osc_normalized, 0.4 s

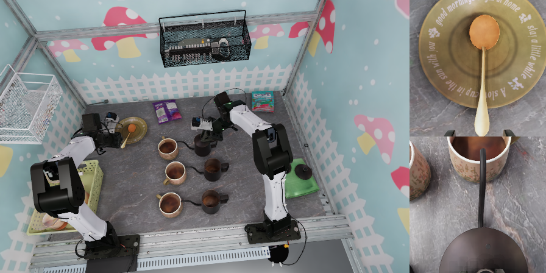R 397 -71 109, 1 64 -77, 100 0 1, 21. L 440 321 93, 56 -12 -82, -24 -97 -1, 35. Camera -137 -48 933, 55 -3 -84, -8 -100 -2

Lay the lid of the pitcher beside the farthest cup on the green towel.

[-0.001, 0.000, -0.005, -0.001, 0.003, -0.001, 1.00, 0.000, 0.000, 0.000, 0.000, 0.000, 0.000, 0.23]
